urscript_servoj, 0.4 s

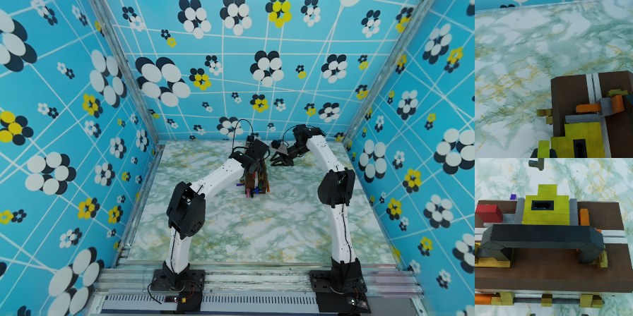R joints 10 144 143 -84 -50 -82, 473 -92 149, -4 78 -63, 100 4 -1, 28. L joints -40 114 102 -42 -30 -24, 452 41 186, 70 5 -71, -5 -99 -12, 7. Camera -118 69 883, 64 1 -77, 1 -100 -1
servoj([0.1746, 2.5145, 2.4990, -1.4590, -0.8655, -1.4228]) # right
rq_move(177) # right
servoj([-0.6998, 1.9967, 1.7864, -0.7286, -0.5164, -0.4248]) # left
rq_move(237) # left

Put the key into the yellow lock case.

servoj([0.1551, 2.5032, 2.4051, -1.4218, -0.9916, -1.5141]) # right
rq_move(175) # right
servoj([-0.7467, 1.9763, 1.7134, -0.5497, -0.5626, -0.5296]) # left
rq_move(255) # left
